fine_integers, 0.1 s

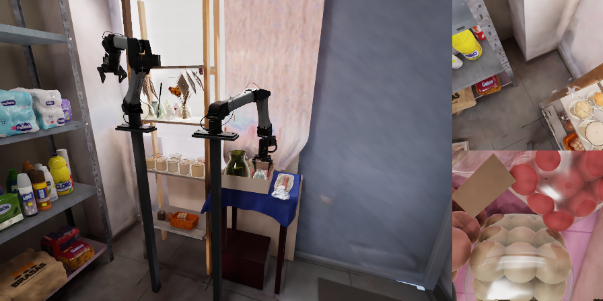R 340 -400 -280, -10 0 -100, 13 -99 -1, 78. L 95 448 248, 25 55 -80, 91 -41 0, 92. Camera -947 -620 260, 90 32 -31, 33 -94 0
33985,-40038,-28031,-31280,-2052,1501,7768,9517,44796,24831,-22568,-14612,-7647,9220

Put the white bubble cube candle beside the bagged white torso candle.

33606,-39781,-29288,-31214,-2188,1640,7698,9515,44785,24818,-22582,-14618,-7632,9220
